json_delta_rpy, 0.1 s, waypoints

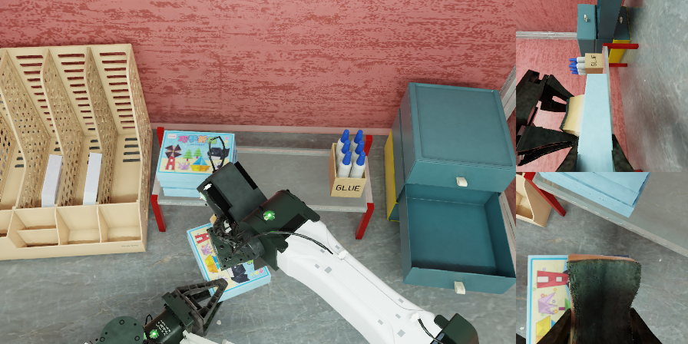R 362 10 183, 40 19 -90, 42 -91 0, 48. L 287 37 158, 70 -71 -6, -5 3 -100, 25. Camera -22 -14 925, 58 -1 -82, 2 -100 2

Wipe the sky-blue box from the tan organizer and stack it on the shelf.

{"right": {"position": {"x": -31.0, "y": -16.1, "z": -0.8}, "rotation": {"roll": -1.0, "pitch": 1.8, "yaw": 1.0}, "grip": 0.45}, "left": {"position": {"x": 11.1, "y": 1.8, "z": 17.4}, "rotation": {"roll": -2.6, "pitch": -2.9, "yaw": 1.0}, "grip": 0.00}}
